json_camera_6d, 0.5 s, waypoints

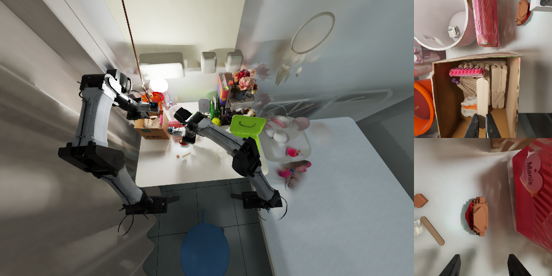R -117 2 708, -31 32 90, 9 -93 36, 50. L -308 -112 614, 24 26 94, -1 97 -26, 9. Camera 730, 2 -42 -91
{"right": {"position": [-0.117, 0.002, 0.708], "rotation": [-0.947, -0.191, -0.257, 0.090, -0.929, 0.359], "gripper": 0.050}, "left": {"position": [-0.308, -0.112, 0.614], "rotation": [0.972, -0.050, -0.230, -0.012, 0.966, -0.260], "gripper": 0.009}}

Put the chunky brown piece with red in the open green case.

{"right": {"position": [-0.127, 0.008, 0.708], "rotation": [-0.933, -0.199, -0.299, 0.077, -0.924, 0.374], "gripper": 0.050}, "left": {"position": [-0.308, -0.114, 0.608], "rotation": [0.972, -0.046, -0.230, -0.012, 0.969, -0.245], "gripper": 0.000}}
